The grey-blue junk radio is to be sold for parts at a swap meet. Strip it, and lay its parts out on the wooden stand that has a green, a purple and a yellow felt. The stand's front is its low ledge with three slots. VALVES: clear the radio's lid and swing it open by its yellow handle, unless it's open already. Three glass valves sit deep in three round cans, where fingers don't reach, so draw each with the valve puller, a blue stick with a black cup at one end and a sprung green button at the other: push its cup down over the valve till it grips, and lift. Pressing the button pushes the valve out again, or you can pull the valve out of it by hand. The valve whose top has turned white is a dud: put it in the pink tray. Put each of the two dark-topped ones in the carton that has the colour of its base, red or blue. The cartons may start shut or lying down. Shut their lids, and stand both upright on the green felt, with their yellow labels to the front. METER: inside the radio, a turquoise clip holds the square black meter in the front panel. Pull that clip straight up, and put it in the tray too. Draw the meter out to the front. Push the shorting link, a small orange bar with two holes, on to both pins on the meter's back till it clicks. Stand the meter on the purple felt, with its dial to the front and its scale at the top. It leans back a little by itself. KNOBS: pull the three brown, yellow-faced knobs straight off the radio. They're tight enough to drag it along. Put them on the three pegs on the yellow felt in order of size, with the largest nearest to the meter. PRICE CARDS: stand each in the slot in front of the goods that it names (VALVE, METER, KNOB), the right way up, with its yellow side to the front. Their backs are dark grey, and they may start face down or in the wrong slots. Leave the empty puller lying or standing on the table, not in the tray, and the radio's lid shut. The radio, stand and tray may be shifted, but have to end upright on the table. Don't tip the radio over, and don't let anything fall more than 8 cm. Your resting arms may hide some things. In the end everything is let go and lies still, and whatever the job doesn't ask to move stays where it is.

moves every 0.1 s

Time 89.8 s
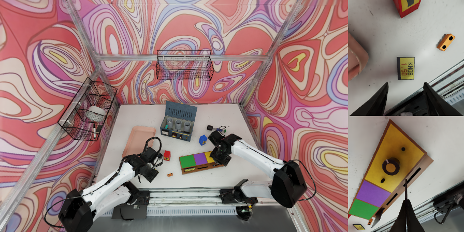C550 R565703328500600498573499432003 L465710315511599512576500435061

R487498498500447501499
R487497498500447501499
R487497499500447501499
R486497499501447501499
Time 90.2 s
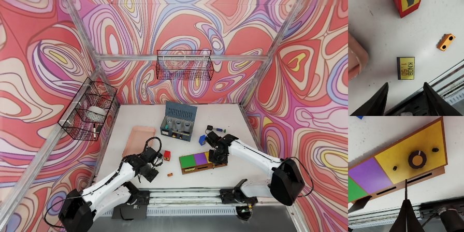C550 R561703327501600498598499482003 L465710315511599512576500435061

R485497499501447501499
R485497499501447502499
R485497500501447502499
R485497501501447502499
